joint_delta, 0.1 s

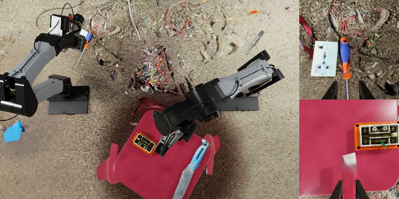R joints 118 110 127 -86 -9 -24, -213 -47 287, -31 24 -92, 60 80 1, 19. L joints -13 58 30 -32 5 10, 238 328 86, 47 -21 -86, -41 -91 0, 32. Camera -255 21 1019, 21 0 -98, -2 -100 0

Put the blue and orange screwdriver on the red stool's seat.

R503502495511479479481 L500527492510486480499
